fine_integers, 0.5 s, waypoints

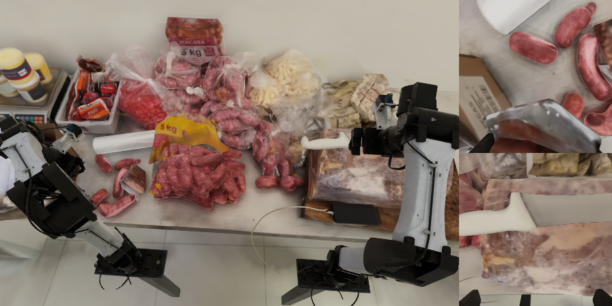R 275 -355 306, 43 0 -90, -1 -100 0, 94. L 252 522 157, 33 -4 -94, -37 -92 -9, 67. Camera -159 -8 914, 54 4 -84, 6 -100 0
27505,-35492,30574,30613,-174,6996,9433,25153,52204,15731,-30077,6074,-5148,6731

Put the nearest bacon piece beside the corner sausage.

27507,-35489,30573,30624,-151,7011,9424,28812,50780,6724,-29155,9719,-6588,5641
